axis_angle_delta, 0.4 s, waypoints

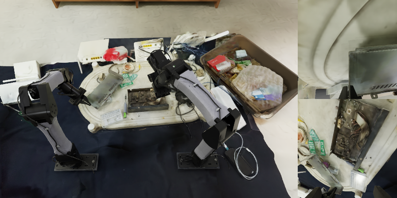R 301 -93 236, 30 20 -93, -87 -35 -35, 69. L 312 286 45, -17 -49 -85, 81 -56 17, 3. Camera -115 -49 916, 46 -1 -89, -1 -100 1

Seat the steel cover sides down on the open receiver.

right position: 0.1 0.0 0.0; rotation: 0.91 0.11 0.41 0.6; gripper: 7.0
left position: 0.1 0.0 5.3; rotation: -0.38 -0.92 0.09 1.4; gripper: 0.0
